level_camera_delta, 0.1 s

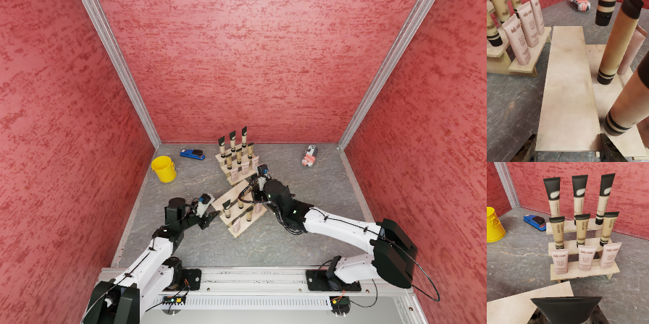R 54 664 442, -43 33 84, 89 1 45, 35. L -115 776 371, 68 43 59, 66 0 -76, 51. Camera 894, 1 78 63, 100 -1 0

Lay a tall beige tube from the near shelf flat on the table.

R535481503498498497490 L500500500500500500492
